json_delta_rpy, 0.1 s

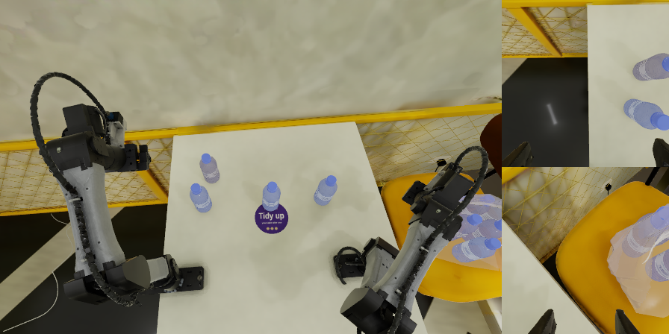R 156 -461 194, 50 -48 -72, -69 -72 -1, 47. L 272 360 315, 46 1 -89, 2 -100 0, 93. Camera -119 46 919, 49 -1 -87, -7 -100 -3

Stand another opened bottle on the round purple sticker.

{"right": {"position": {"x": 5.5, "y": 20.3, "z": 2.5}, "rotation": {"roll": -0.2, "pitch": -0.1, "yaw": 5.8}, "grip": 0.52}}
